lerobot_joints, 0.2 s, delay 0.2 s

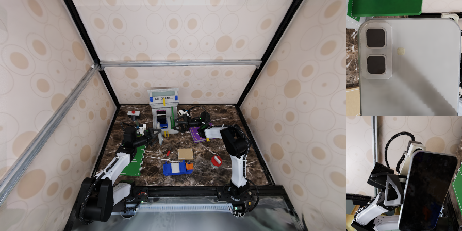R joints 25 121 67 67 -73 97, 354 40 222, -16 98 8, 10 9 -99, 92. L joints -5 66 29 13 50 -70, 296 149 194, 52 -82 -26, 11 -23 97, 71. Camera -130 60 887, 64 -1 -76, -1 -100 0
{"right_j1.pos": 25.3, "right_j2.pos": 120.7, "right_j3.pos": 67.5, "right_j4.pos": 67.0, "right_j5.pos": -73.1, "right_j6.pos": 97.1, "right_grip.pos": 97, "left_j1.pos": -4.8, "left_j2.pos": 65.7, "left_j3.pos": 28.7, "left_j4.pos": 13.1, "left_j5.pos": 49.6, "left_j6.pos": -69.7, "left_grip.pos": 75}

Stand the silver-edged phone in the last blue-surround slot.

{"right_j1.pos": 25.4, "right_j2.pos": 120.3, "right_j3.pos": 67.4, "right_j4.pos": 67.0, "right_j5.pos": -73.1, "right_j6.pos": 96.9, "right_grip.pos": 97, "left_j1.pos": -7.4, "left_j2.pos": 69.4, "left_j3.pos": 25.7, "left_j4.pos": 39.3, "left_j5.pos": 58.0, "left_j6.pos": -76.5, "left_grip.pos": 63}
